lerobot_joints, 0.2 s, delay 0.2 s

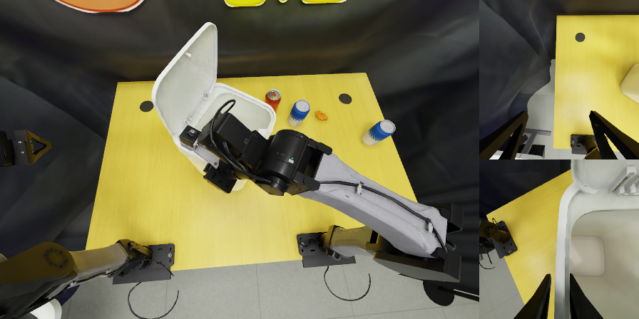R joints 59 95 104 -63 0 1, 212 52 269, 27 50 -82, 85 -52 -3, 25. L joints 40 89 111 -89 18 36, 272 474 311, 48 2 -87, 1 -100 -2, 92. Camera 58 7 717, 35 -5 -94, -7 -100 3
{"right_j1.pos": 59.0, "right_j2.pos": 95.4, "right_j3.pos": 103.7, "right_j4.pos": -63.1, "right_j5.pos": -0.4, "right_j6.pos": 1.0, "right_grip.pos": 27, "left_j1.pos": 39.7, "left_j2.pos": 88.6, "left_j3.pos": 111.5, "left_j4.pos": -88.5, "left_j5.pos": 17.8, "left_j6.pos": 35.6, "left_grip.pos": 100}

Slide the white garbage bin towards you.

{"right_j1.pos": 58.6, "right_j2.pos": 95.6, "right_j3.pos": 103.0, "right_j4.pos": -61.4, "right_j5.pos": 0.9, "right_j6.pos": -1.2, "right_grip.pos": 76, "left_j1.pos": 39.7, "left_j2.pos": 88.6, "left_j3.pos": 111.5, "left_j4.pos": -88.5, "left_j5.pos": 17.8, "left_j6.pos": 35.6, "left_grip.pos": 100}
